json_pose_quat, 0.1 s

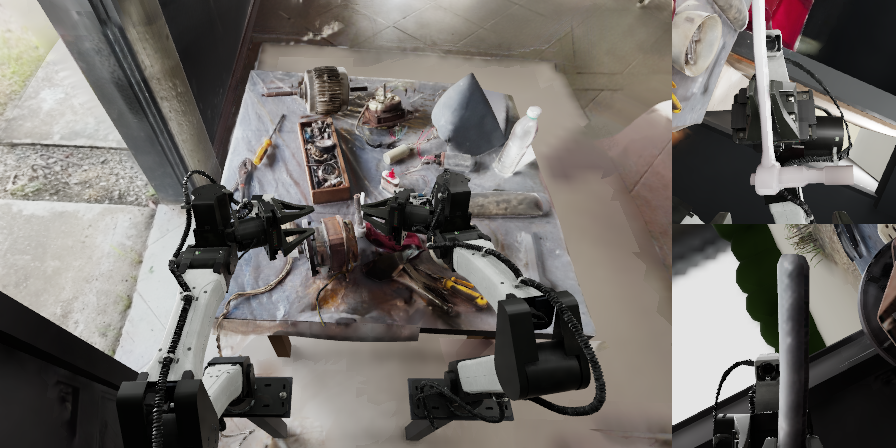R 323 -28 210, 30 94 -18, -45 -3 -89, 13. L 269 85 254, 37 -91 -17, 39 -1 92, 46. Camera -154 20 884, 55 1 -83, 1 -100 -1
{"right": {"position": [0.323, -0.028, 0.210], "rotation": [0.639, -0.716, 0.277, 0.039], "gripper": 0.013}, "left": {"position": [0.269, 0.085, 0.254], "rotation": [0.646, 0.710, 0.280, 0.006], "gripper": 0.046}}

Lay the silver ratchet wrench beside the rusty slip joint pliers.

{"right": {"position": [0.320, -0.018, 0.240], "rotation": [0.669, -0.709, 0.221, 0.037], "gripper": 0.000}, "left": {"position": [0.263, 0.078, 0.263], "rotation": [0.659, 0.707, 0.256, -0.002], "gripper": 0.045}}
